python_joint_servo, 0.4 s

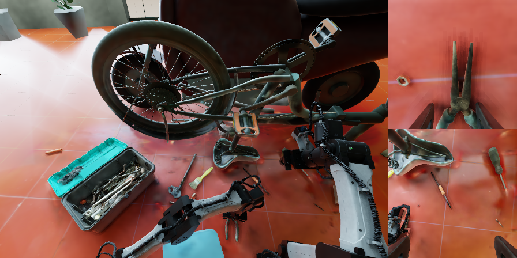R joints -12 77 98 -84 -6 -12, 277 -355 317, 47 0 -88, 2 -100 1, 94. L joints -69 144 125 -71 -4 -58, 183 -137 14, 6 3 -100, -18 -98 -4, 47. Camera -79 33 887, 69 -1 -72, -4 -100 -2
right.servo_j([-0.217, 1.344, 1.718, -1.458, -0.100, -0.211])
right.gripper.move(0.094)
left.servo_j([-1.206, 2.519, 2.173, -1.234, -0.064, -1.020])
left.gripper.move(0.047)

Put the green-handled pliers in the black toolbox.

left.servo_j([-1.206, 2.520, 2.175, -1.235, -0.065, -1.020])
left.gripper.move(0.000)
